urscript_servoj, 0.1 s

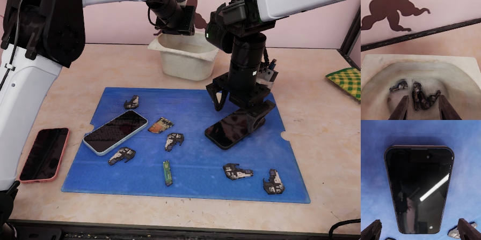R joints 33 110 80 -61 0 83, 289 -112 56, -1 0 -100, -76 -65 1, 92. L joints -26 138 127 -32 0 -9, 574 11 133, 65 -33 -69, -36 -93 11, 35. Camera -154 -1 445, 74 3 -68, 4 -100 0
servoj([0.5845, 1.9164, 1.3979, -1.0662, -0.0049, 1.4464]) # right
rq_move(2) # right
servoj([-0.4565, 2.4158, 2.2122, -0.5506, 0.0074, -0.1587]) # left
rq_move(159) # left

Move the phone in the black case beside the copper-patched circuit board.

servoj([0.5632, 1.9539, 1.3301, -0.9548, -0.0028, 1.4254]) # right
rq_move(0) # right
